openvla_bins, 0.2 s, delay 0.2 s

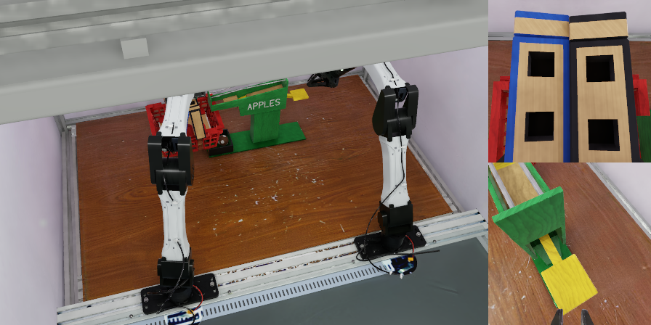R 215 -257 1497, -68 32 66, 28 -72 63, 14. L -185 -210 1396, -19 2 98, 96 -21 19, 69. Camera 1164, 1 -67 -74

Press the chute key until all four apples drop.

135 141 114 128 129 129 244 112 134 124 125 129 129 165
